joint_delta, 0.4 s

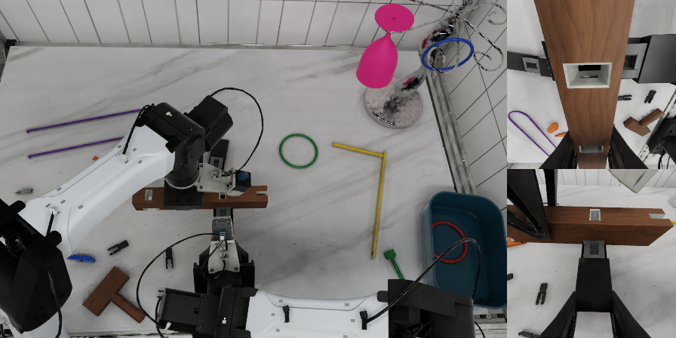R joints 80 102 62 -36 52 71, 190 12 99, 81 1 -59, 3 -100 1, 38. L joints -38 109 94 -74 0 51, 282 81 123, 0 0 -100, -100 -1 0, 32. Camera 0 11 849, 42 -7 -90, -3 -100 6

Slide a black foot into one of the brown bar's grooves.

R491503506503504498488 L500500500501499500488
